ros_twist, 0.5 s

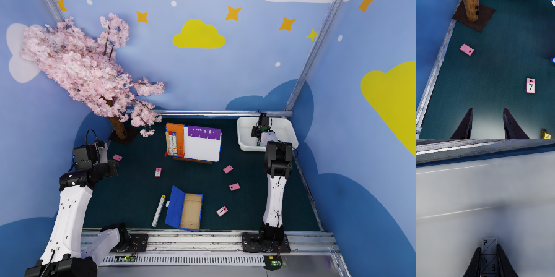R 630 -388 31, 71 -15 -69, -21 -98 0, 16. L 264 364 211, 64 12 -76, 19 -98 0, 35. Camera -135 -51 894, 63 -1 -78, 0 -100 1

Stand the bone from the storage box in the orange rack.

right_twist: {linear: {x: 0.000, y: 0.000, z: 0.004}, angular: {x: 0.02, y: -0.01, z: 0.00}}
right_gripper: {position: 0.000}
left_twist: {linear: {x: 0.000, y: 0.000, z: 0.000}, angular: {x: 0.00, y: 0.00, z: 0.00}}
left_gripper: {position: 0.036}
